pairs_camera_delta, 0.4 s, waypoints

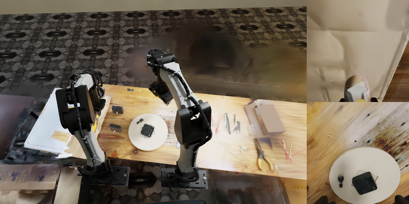R 43 -14 823, 3 51 86, 69 61 -38, 65. L -302 61 940, -6 67 74, 99 14 -6, 24. Camera 881, 1 -52 -86

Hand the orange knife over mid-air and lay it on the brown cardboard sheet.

R: position x=-1 y=-2 z=+0 rotation rx=+0.5 ry=-0.1 rz=+0.3 grip=-1 | L: position x=-2 y=+19 z=+11 rotation rx=-4.3 ry=+1.2 rz=+1.3 grip=-24
